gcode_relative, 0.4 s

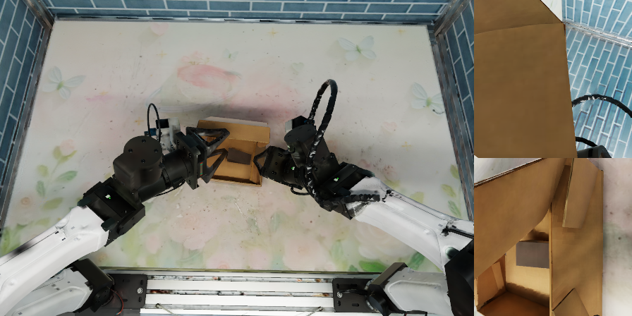R 281 -55 79, 42 52 -74, -8 -79 -60, 44. L 274 41 204, 57 -76 -30, 39 -6 92, 50. Camera 0 9 839, 36 0 -93, 2 -100 0

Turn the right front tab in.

T1 G91 G1 X-0.6 Y-0.5 Z-0.2 A0.0 B0.0 C0.0 S43.6
T2 G91 G1 X6.3 Y-2.7 Z-4.0 A-0.2 B-0.1 C-0.1 S50.4
